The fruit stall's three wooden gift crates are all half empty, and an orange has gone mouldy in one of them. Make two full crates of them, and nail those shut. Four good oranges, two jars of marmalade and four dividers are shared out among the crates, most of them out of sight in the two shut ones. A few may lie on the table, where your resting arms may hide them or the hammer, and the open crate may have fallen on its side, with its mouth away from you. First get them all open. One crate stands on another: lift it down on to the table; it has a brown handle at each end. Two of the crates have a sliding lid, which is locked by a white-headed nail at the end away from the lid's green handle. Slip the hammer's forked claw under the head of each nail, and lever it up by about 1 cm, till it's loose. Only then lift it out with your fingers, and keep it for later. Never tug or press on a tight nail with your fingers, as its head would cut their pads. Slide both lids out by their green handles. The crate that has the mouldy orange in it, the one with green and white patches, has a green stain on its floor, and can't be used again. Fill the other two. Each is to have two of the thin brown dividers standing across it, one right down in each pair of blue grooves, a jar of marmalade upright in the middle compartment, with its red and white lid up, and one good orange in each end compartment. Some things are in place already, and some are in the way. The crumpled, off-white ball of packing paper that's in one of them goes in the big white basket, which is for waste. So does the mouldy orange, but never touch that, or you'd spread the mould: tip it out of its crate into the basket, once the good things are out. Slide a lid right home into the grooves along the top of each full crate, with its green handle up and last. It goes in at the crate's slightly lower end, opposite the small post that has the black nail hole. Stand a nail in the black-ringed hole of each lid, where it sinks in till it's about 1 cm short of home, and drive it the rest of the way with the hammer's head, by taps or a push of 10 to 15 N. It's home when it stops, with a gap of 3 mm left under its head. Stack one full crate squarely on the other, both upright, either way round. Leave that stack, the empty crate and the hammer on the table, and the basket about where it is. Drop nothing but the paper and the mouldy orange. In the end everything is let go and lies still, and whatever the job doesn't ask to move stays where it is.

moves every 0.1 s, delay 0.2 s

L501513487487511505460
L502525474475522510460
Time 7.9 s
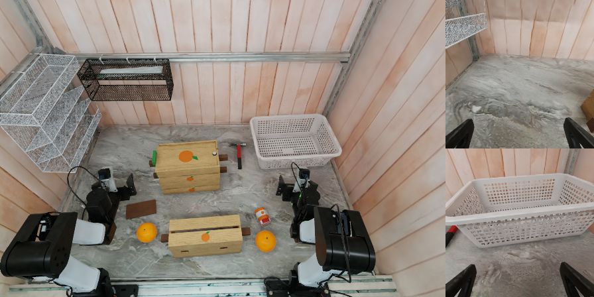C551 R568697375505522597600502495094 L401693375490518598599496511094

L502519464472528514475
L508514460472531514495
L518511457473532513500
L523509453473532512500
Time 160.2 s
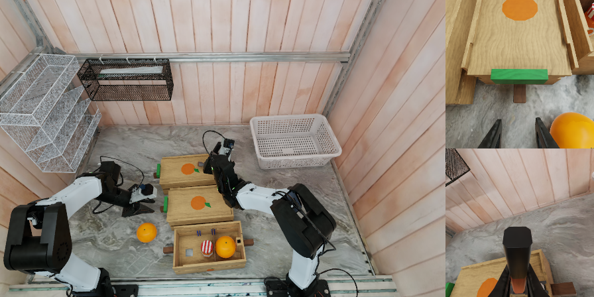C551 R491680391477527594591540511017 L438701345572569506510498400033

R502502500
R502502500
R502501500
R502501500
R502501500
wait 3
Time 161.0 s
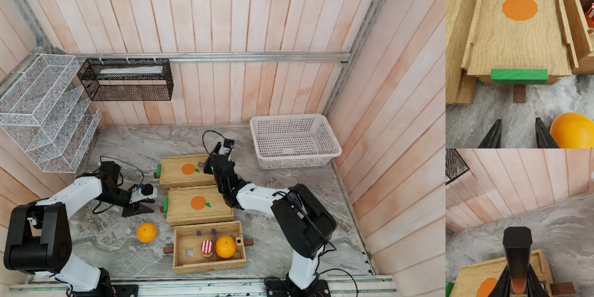C551 R491680391477527594591540510017 L438701345572569506510498400033

R499502500500502494490
R496503499501502487490
R493503499501502483490
R489502500502501483490
R487502501502500483490
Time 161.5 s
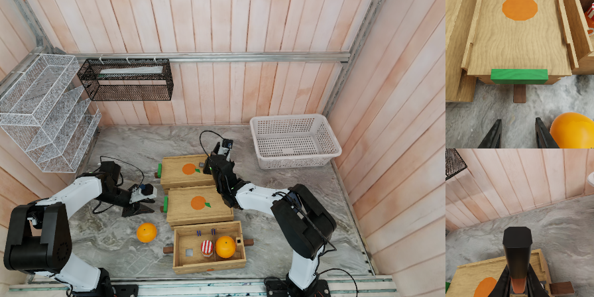C551 R491680391482529594594532509017 L438701345572569506510498400033

R484503501502499483490
R483503502502499483490
R483504502503499485490
R486504502502499488490
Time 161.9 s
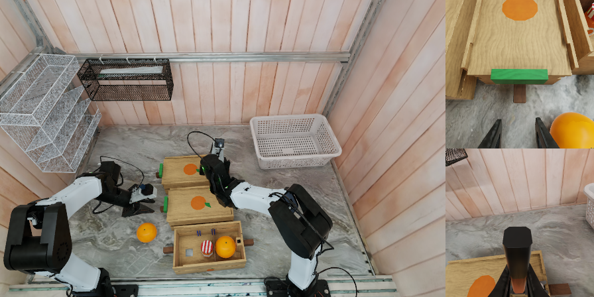C551 R488679390487530594598516509017 L438701345572569506510498400033

R486504502502499490490
R485504502502498490490
R484505502502498490490
R485504502502498492490
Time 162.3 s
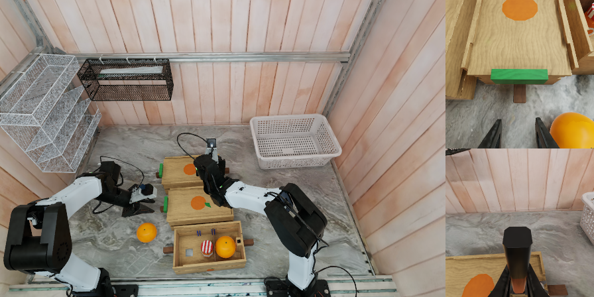C551 R486679390491530595600504508017 L438701345572569506510498400033

R485504502502498494490
R486504502501497497490
R487504502501497499490
R487505502
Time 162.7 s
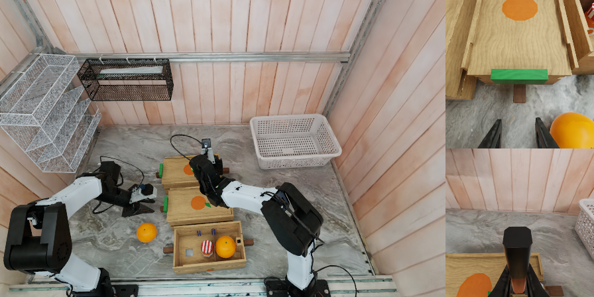C551 R485679390493530595600496508017 L438701345572569506510498400033

R488505502
R488505502
R488505502
R489505501
R490505501500497502490
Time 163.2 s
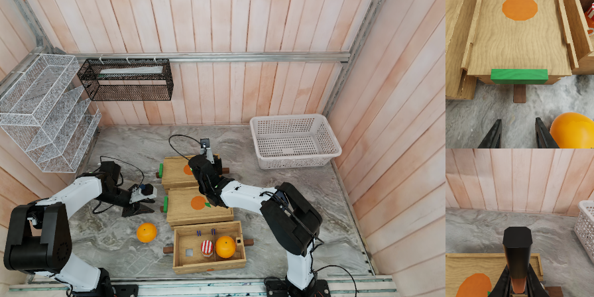C551 R485679390494530595600495508017 L438701345572569506510498400033

R491505500500497502490
R492505500499497502490
R493505499499497502490
R495504499498497501490
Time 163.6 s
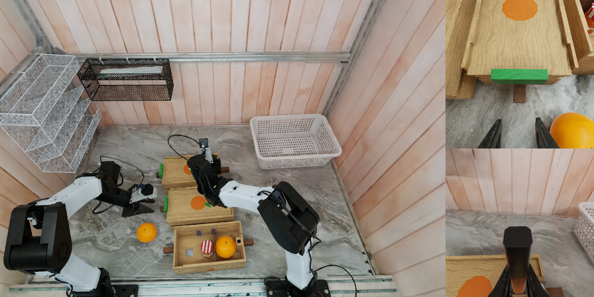C551 R484679391495528596600495507017 L438701345572569506510498400033

R496504499498498501490
R496504499498498501490
R496504499498498501490
R497504499
R497504498
R498504498
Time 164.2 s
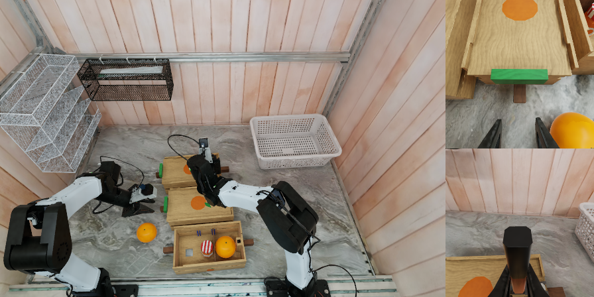C551 R484679391494528596600495508017 L438701345572569506510498400033

R499504499
R500504499
R500503499
R500503499
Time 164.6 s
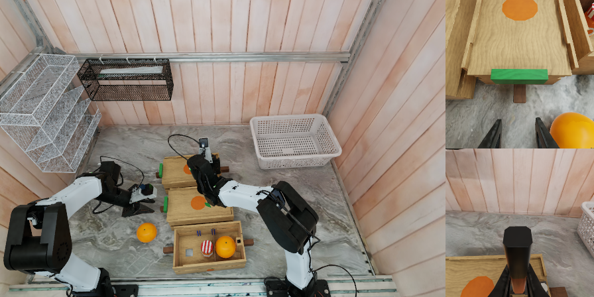C551 R483679391493528596600497508017 L438701345572569506510498400033

R500503499
R500503499
R500503499
R500503499
R500503499
R500503499
R499501498499499505490
R498500498498499511490
R491501497497499512490
R484501495497499511490
R480497494497499509490
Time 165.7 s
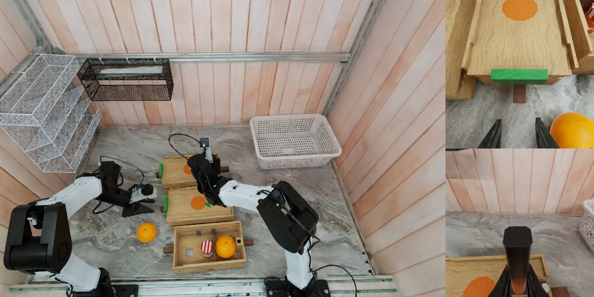C551 R483679392492529595600502508017 L438701345572569506510498400033

R478492493497499506490
R482480493499500505490
R489468494500502505490
R503449486503505510490
